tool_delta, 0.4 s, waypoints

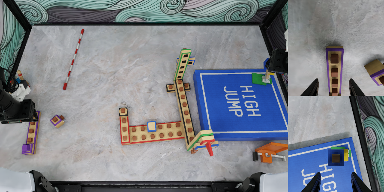R 432 542 387, 10 86 50, 98 0 -20, 51. L -409 665 247, 0 100 -1, 99 0 11, 51. Camera 717, 0 89 45, 100 0 0

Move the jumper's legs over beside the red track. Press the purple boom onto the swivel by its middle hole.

R500501529500499500501 L499501525501500499501
